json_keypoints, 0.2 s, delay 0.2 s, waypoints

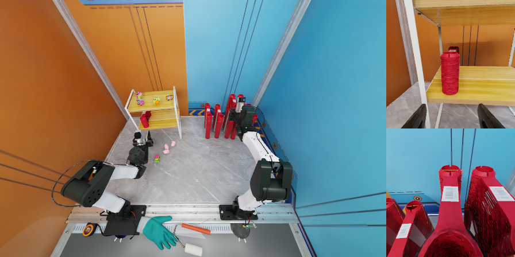R 523 -329 293, 97 -1 -23, -1 -100 -2, 35. L 403 255 202, 98 18 12, 18 -98 0, 58. Camera -54 -62 794, 64 0 -77, 0 -100 0
{"right": {"points": [406.7, -327.8, 320.1, 523.8, -301.3, 293.0, 523.1, -356.4, 292.1]}, "left": {"points": [285.4, 232.8, 187.2, 409.7, 216.1, 201.4, 395.4, 292.9, 201.8]}}

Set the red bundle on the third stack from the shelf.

{"right": {"points": [405.1, -327.1, 308.5, 521.4, -294.2, 278.3, 521.0, -361.4, 278.3]}, "left": {"points": [285.2, 232.0, 186.7, 409.4, 215.4, 201.1, 395.1, 292.0, 201.6]}}
